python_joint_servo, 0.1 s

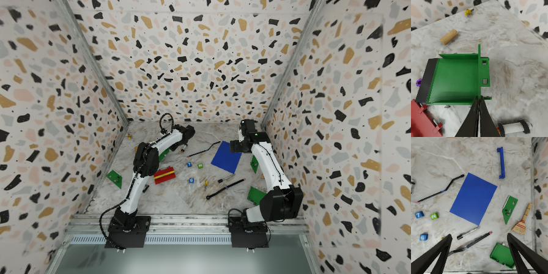R joints 7 83 82 -63 3 5, 336 -272 215, 44 0 -90, 1 -100 1, 93. L joints -32 138 122 -78 -44 -93, 451 164 90, 33 61 -72, 87 -49 -1, 4. Camera -133 -52 872, 64 -3 -76, 0 -100 4
right.servo_j([0.117, 1.446, 1.425, -1.104, 0.045, 0.090])
right.gripper.move(0.093)
left.servo_j([-0.564, 2.412, 2.136, -1.354, -0.769, -1.629])
left.gripper.move(0.004)

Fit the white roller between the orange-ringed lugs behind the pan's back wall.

left.servo_j([-0.560, 2.323, 2.088, -1.350, -0.725, -1.502])
left.gripper.move(0.000)
